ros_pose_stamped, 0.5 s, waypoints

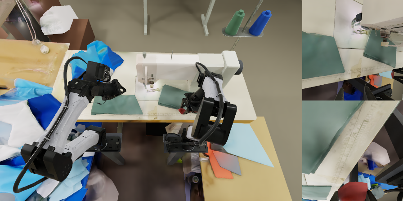R 159 -206 321, -9 37 -92, -95 -32 -4, 32. L 206 103 422, 41 -49 -77, 9 -82 57, 23. Camera -193 -32 1077, 47 0 -88, 1 -100 1
right_pose: {position: {x: 0.1592, y: -0.2063, z: 0.3212}, orientation: {x: -0.798, y: 0.570, z: 0.147, w: 0.130}}
right_gripper: {position: 0.0317}
left_pose: {position: {x: 0.2063, y: 0.1033, z: 0.4222}, orientation: {x: 0.935, y: 0.106, z: 0.186, w: 0.284}}
left_gripper: {position: 0.0229}

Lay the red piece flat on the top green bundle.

right_pose: {position: {x: 0.1598, y: -0.1156, z: 0.3403}, orientation: {x: -0.785, y: 0.564, z: 0.199, w: 0.163}}
right_gripper: {position: 0.0273}
left_pose: {position: {x: 0.1700, y: 0.0340, z: 0.3873}, orientation: {x: 0.902, y: 0.143, z: 0.120, w: 0.390}}
left_gripper: {position: 0.0240}
